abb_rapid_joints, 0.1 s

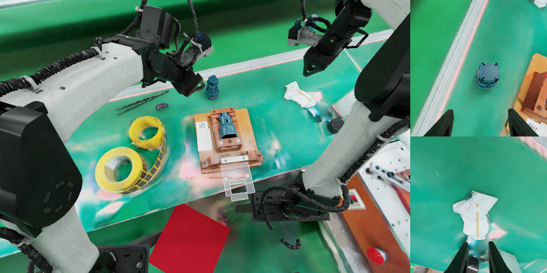R joints -14 118 102 -73 -2 -58, 351 -444 106, 3 2 -100, 48 -88 0, 23. L joints -18 122 97 -31 23 31, 411 -96 111, 22 -61 -76, -94 -33 -1, 61. Camera 51 -18 559, 36 -11 -93, -28 -96 1
T_ROB_R: MoveAbsJ [-14.3,118.0,102.0,-72.9,-1.9,-58.0], vmax, fine, tool0;
T_ROB_R: g_MoveTo 22.6;
T_ROB_L: MoveAbsJ [-18.2,121.7,96.6,-31.0,22.8,30.9], vmax, fine, tool0;
T_ROB_L: g_MoveTo 60.9;

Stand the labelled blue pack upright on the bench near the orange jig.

T_ROB_R: g_MoveTo 23.2;
T_ROB_L: MoveAbsJ [-18.2,119.8,96.7,-33.5,25.0,31.8], vmax, fine, tool0;
T_ROB_L: g_MoveTo 61.8;
